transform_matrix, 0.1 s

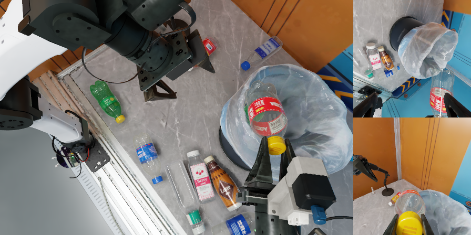R 302 -49 401, 73 68 -7, 69 -73 4, 28. L 289 133 356, 42 -45 -79, 79 -24 56, 89. Camera 148 -1 747, 18 23 -96, 77 -63 0
right matrix: 0.020 0.687 0.727 0.302 0.080 -0.726 0.683 -0.049 0.997 0.045 -0.070 0.401; gripper: 0.028
left matrix: 0.438 0.794 0.422 0.289 0.862 -0.238 -0.447 0.133 -0.254 0.560 -0.789 0.356; gripper: 0.089

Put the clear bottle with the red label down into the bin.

right matrix: 0.119 0.641 0.759 0.327 0.151 -0.767 0.624 -0.054 0.981 0.040 -0.188 0.405; gripper: 0.022
left matrix: 0.391 0.793 0.468 0.299 0.907 -0.246 -0.341 0.168 -0.155 0.558 -0.815 0.337; gripper: 0.088
